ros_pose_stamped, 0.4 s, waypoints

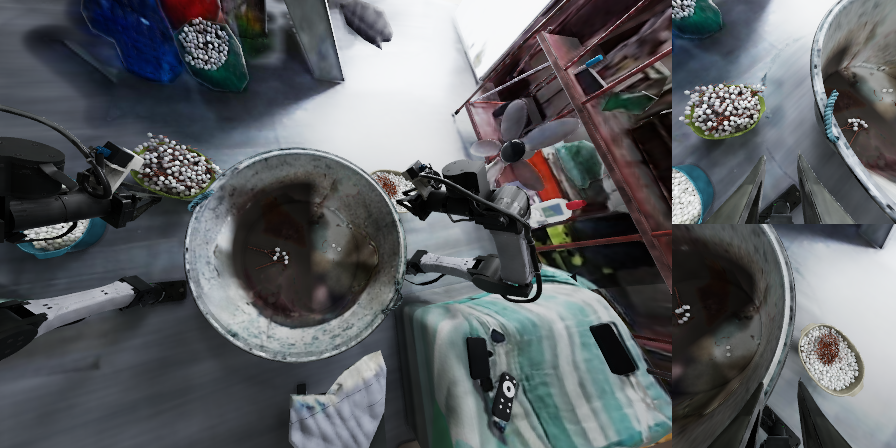R 199 -322 346, 44 36 -82, 67 -75 3, 31. L 215 321 361, 47 -37 -80, -61 -79 1, 31. Camera 0 0 850, 24 -21 -95, -10 -98 19
right_pose: {position: {x: 0.1992, y: -0.3223, z: 0.3462}, orientation: {x: -0.890, y: -0.344, z: -0.284, w: 0.094}}
right_gripper: {position: 0.0305}
left_pose: {position: {x: 0.2151, y: 0.3211, z: 0.3609}, orientation: {x: 0.899, y: -0.304, z: 0.296, w: 0.108}}
left_gripper: {position: 0.0309}

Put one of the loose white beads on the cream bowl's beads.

right_pose: {position: {x: 0.1526, y: -0.2256, z: 0.3085}, orientation: {x: -0.849, y: -0.474, z: -0.212, w: 0.095}}
right_gripper: {position: 0.0297}
left_pose: {position: {x: 0.1752, y: 0.2098, z: 0.3751}, orientation: {x: 0.840, y: -0.434, z: 0.297, w: 0.136}}
left_gripper: {position: 0.0299}
